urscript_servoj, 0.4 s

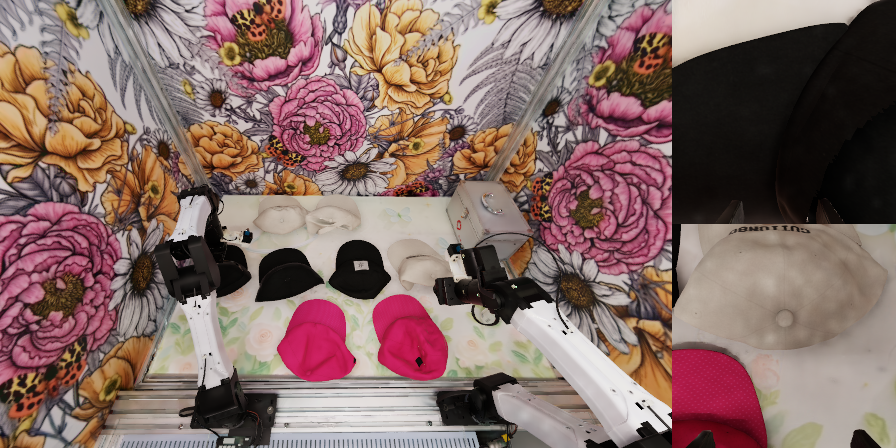R joints 12 61 47 -47 4 6, 259 -259 137, 49 4 -87, 9 -100 0, 71. L joints 16 142 131 -88 -6 94, 424 442 57, -16 6 -98, -97 -20 15, 39. Camera -60 58 795, 64 -1 -76, -1 -100 0
servoj([0.2175, 1.0701, 0.8278, -0.8194, 0.0650, 0.1098]) # right
rq_move(61) # right
servoj([0.2770, 2.4745, 2.2929, -1.5293, -0.1054, 1.6414]) # left
rq_move(149) # left

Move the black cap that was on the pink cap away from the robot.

servoj([0.2770, 2.4800, 2.3077, -1.5598, -0.0958, 1.6395]) # left
rq_move(147) # left
